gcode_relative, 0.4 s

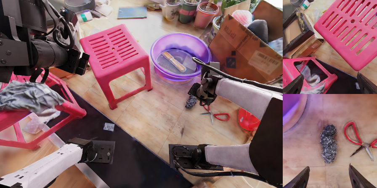R 298 -287 125, 26 -19 -95, -56 -83 1, 65. L 292 242 415, 67 16 -73, -18 -91 -37, 91. Camera 24 -9 695, 44 4 -90, 5 -100 -3

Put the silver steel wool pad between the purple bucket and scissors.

T1 G91 G1 X-1.1 Y-0.4 Z-1.7 A0.0 B0.4 C0.0 S66.2
T2 G91 G1 X0.0 Y0.0 Z0.0 A0.0 B0.0 C0.0 S91.5
